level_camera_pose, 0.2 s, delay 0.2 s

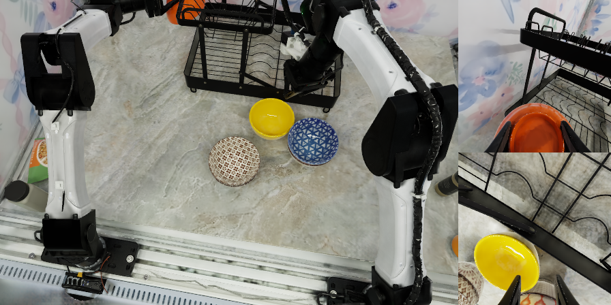R 154 614 446, -22 97 2, 92 21 34, 35. L -139 547 715, 92 9 38, 39 -21 -90, 49. Camera 718, 0 91 42, 100 0 0
R538654361478597502592521534035 L465637429592509538539479410049

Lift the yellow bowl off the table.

R540654356481598493592520534036 L465636429592509538539479410008
